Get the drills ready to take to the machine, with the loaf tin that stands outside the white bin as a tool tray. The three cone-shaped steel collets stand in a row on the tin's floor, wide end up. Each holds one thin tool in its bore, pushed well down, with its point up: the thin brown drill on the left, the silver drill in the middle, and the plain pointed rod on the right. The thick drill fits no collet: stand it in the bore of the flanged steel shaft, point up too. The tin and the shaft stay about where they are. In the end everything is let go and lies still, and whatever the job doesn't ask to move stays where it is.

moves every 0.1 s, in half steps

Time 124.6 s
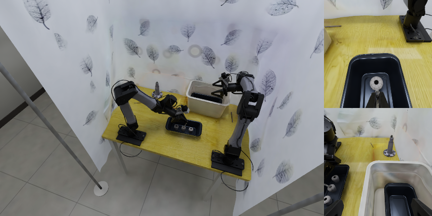C548 R585687466410533529530498595092 L542725423584548473469500405005

hold
hold
hold
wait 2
L501480502498502482496
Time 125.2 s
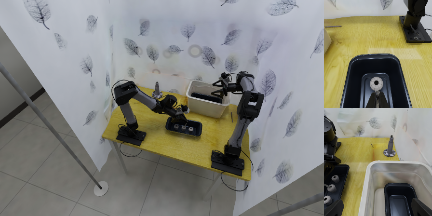C548 R585687466410533529530498595092 L542725423584547473470500405005

L502464503496504467496
L496462505494504459496
L493460507494506457496
L486480508492504465496
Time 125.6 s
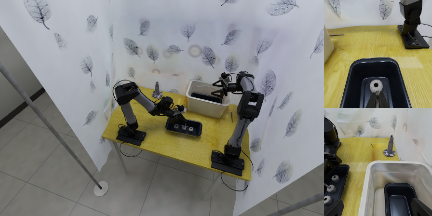C548 R585687466410533529530498595092 L540724423589535472470501405005

L484494508493502474496
L487498506496502482496
L493494504498504485496
L499494503498504489496
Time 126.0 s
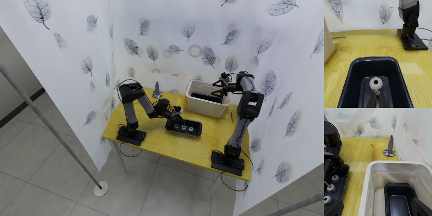C548 R585687466410533529530498595092 L538727424592528471470501405005

L499500503499502491496
L499506503499502494496
L498510504
L499510503
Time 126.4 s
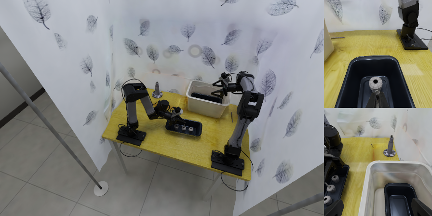C548 R585687466410533529530498595092 L538729423592526471470501405005

L498504504
L498504504
L498506504500502500496
L498512504
